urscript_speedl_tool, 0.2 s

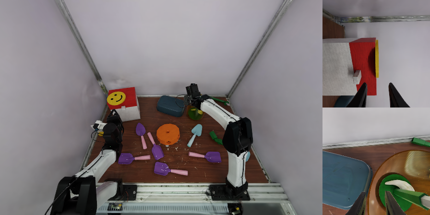R 212 633 600, 10 70 71, 99 -1 -12, 27. L -290 564 429, -29 0 96, 1 -100 0, 36. Camera 800, -1 77 64, 100 1 0

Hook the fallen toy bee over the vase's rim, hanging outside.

speedl(in_tool([0.004, 0.002, -0.101, 0.01, 0.01, 0.00]), a=5) # right
rq_move(182) # right
speedl(in_tool([0.000, 0.000, 0.000, 0.00, 0.00, 0.00]), a=5) # left
rq_move(156) # left
